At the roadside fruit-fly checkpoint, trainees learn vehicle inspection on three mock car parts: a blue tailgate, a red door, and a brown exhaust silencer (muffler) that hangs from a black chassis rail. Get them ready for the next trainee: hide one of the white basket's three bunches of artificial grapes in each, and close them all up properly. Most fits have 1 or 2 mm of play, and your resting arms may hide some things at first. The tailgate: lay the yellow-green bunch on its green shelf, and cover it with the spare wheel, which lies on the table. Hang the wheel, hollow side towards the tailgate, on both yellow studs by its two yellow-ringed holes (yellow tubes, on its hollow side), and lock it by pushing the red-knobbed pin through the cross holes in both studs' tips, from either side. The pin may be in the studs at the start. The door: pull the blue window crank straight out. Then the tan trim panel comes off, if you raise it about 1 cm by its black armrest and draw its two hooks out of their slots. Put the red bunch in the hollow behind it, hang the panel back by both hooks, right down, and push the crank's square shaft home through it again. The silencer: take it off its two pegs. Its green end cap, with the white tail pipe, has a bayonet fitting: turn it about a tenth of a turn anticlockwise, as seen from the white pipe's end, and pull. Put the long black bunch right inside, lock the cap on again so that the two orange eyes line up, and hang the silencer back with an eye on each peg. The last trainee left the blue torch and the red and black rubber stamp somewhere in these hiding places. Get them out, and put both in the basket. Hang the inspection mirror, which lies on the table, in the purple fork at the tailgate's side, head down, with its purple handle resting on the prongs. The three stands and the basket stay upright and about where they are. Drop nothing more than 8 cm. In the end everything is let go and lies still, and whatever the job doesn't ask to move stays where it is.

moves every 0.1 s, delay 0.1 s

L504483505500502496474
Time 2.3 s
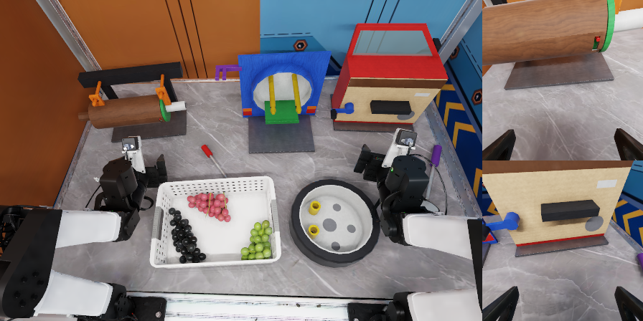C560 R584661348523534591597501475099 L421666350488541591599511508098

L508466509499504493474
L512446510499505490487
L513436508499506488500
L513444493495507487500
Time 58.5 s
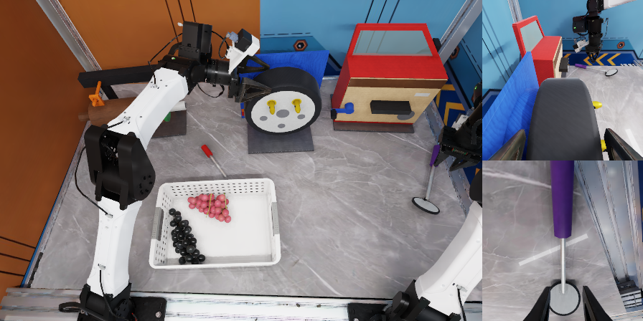C560 R621667338496599484588496453034 L508625380597524501501501400078

L480490502
L493493499
L504495493500503499500
L506495493500504499500
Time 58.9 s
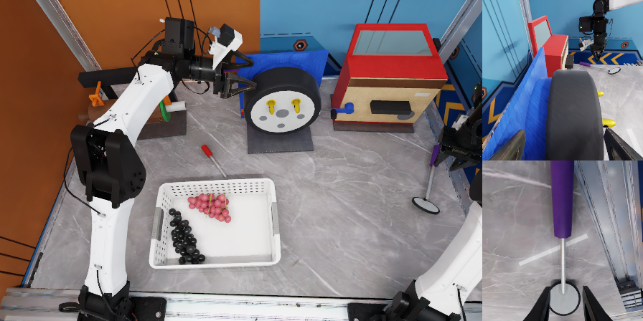C560 R621667338496599484588496453034 L500624383597525506506501400078

L505494493500503499500
L505494494500503498500
L505497495500503498500
L503497496500503498500
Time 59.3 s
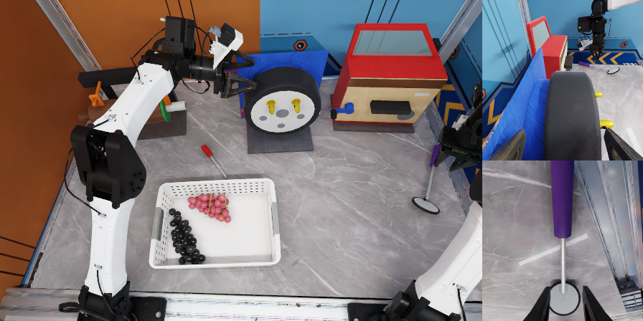C560 R621667338496599484588496453034 L501623382597525504504501400078

L502498497
L500498499
hold
hold
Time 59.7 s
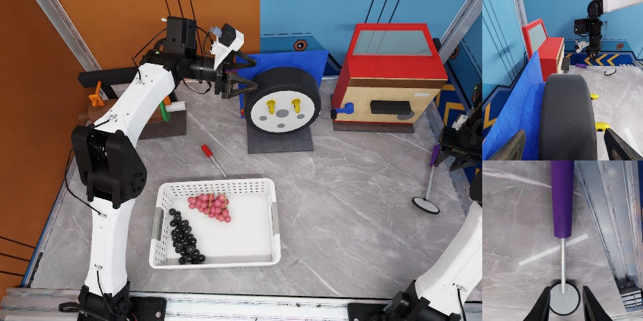C560 R621667338496599484588496453034 L502622381597523502502501400078

hold
hold
L500502501
L500503501
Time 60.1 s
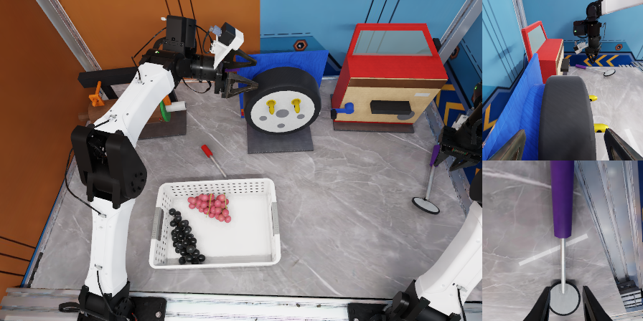C560 R621667338496599484588496453034 L502622381597523502502502400078

L500503501
L499503501
L500503501
L500503501
L500503501
L500503501
L500503501
L490505494505495511464
L481508487512490521464
L468511475516490531481
L460507467521491537500
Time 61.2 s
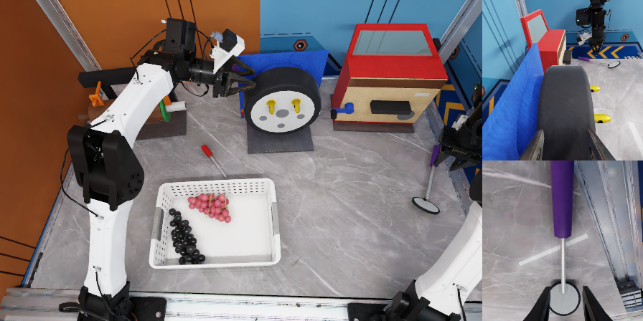C560 R621667338496599484588496453034 L499626378593535508506509401043

L454518467520496541500
L451536468517500544500
L452555475513505546500
L451567477509508547500
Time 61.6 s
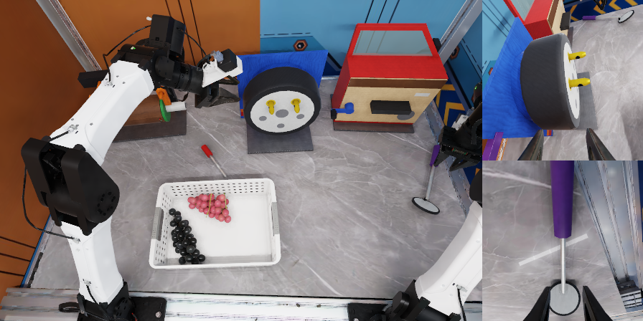C560 R621667338496599484588496453034 L487629369575563521500532405043

L451569482507512547500
L453565483506516546500
L456560485505520544500
L456564485502522544500
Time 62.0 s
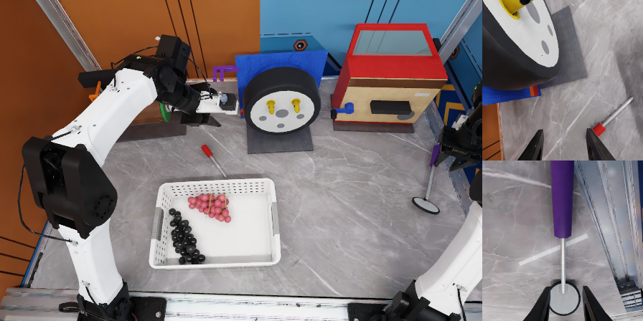C560 R621667338496599484588496453034 L476646366550584521478535409043

L454564485498523543500
L452563485496524543500
L463544486495518532500
L474527488496511521500
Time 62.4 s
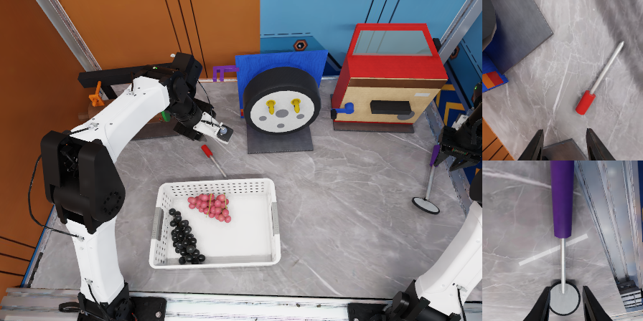C560 R621667338496599484588496453034 L464663364517597517445524420043

L485513490496506512500
L490510490496503508500
L492509490495501506500
L494509490495501505500
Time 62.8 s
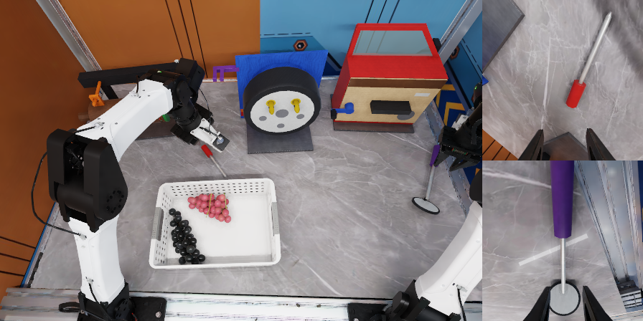C560 R621667338496599484588496453034 L462664364511598518440521423043

L495508490495500504500
L496507492496500503500
L498506494497500502500
L499504497
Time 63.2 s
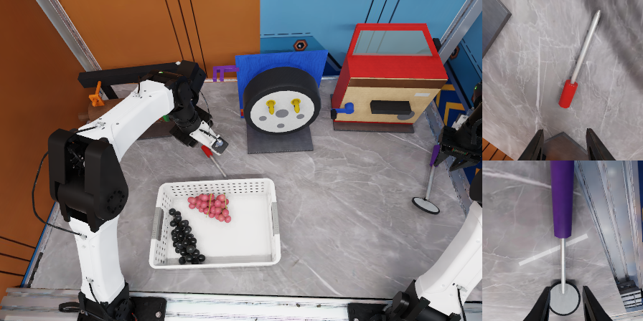C560 R621667338496599484588496453034 L461666362508599514439516423043

L500502499
hold
hold
hold
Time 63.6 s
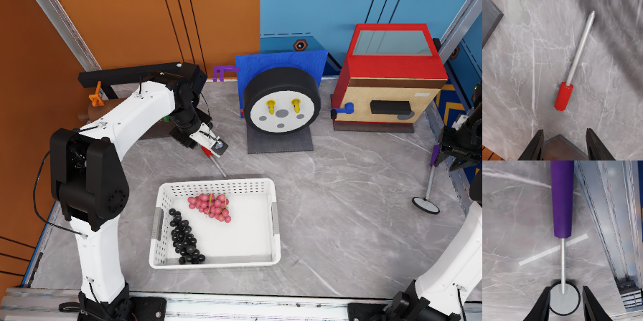C560 R621667338496599484588496453034 L460666362507599513439515423043

L502516503
L504532505
L505543507501499500500
L507545511503499500500
L506527513505498499500
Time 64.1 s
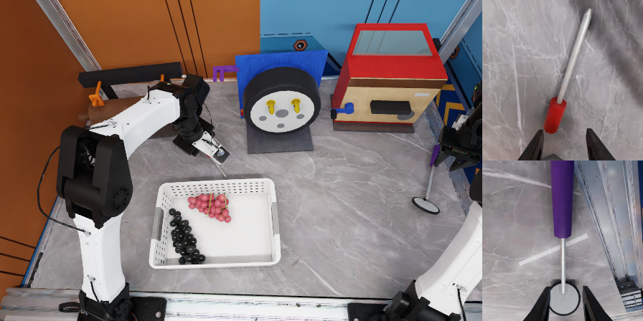C560 R621667338496599484588496453034 L460677360506599509438511422043

L505509514507498498500
L502500511505498499500
L501499509504498499500
L501499509504498499500
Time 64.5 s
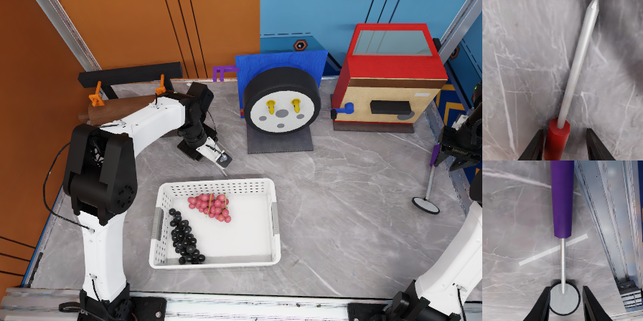C560 R621667338496599484588496453034 L461682361506599510438511423043

L501499509504498499500
L501498510503489492480
L500496511503480485480
L502496510501473480490
L503496510501469476500
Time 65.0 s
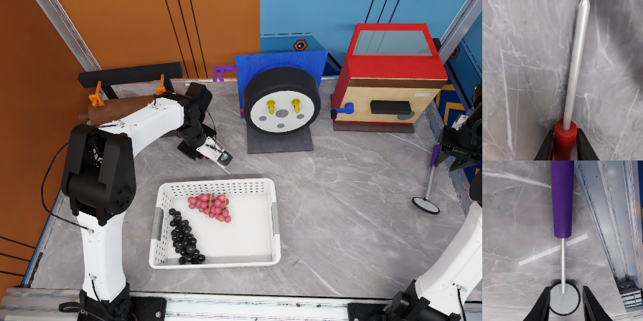C560 R621667338496599484588496453034 L461682361511599511448515416023

L504496510499468474500
L505496509499467474500
L506496508498467473500
L507497508498468473500
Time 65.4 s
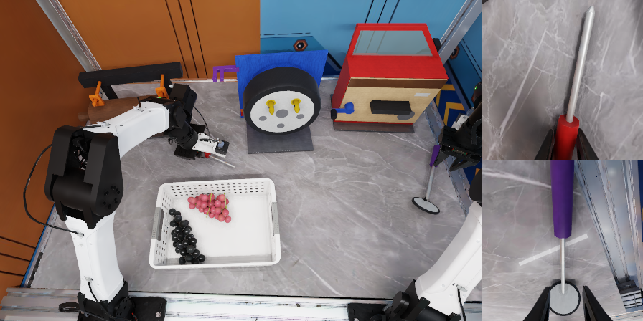C560 R621667338496599484588496453034 L460681361525596514476520405023

L509497507498468473500
L510497507498468473500
L509497508497469473500
L509496508497469473500
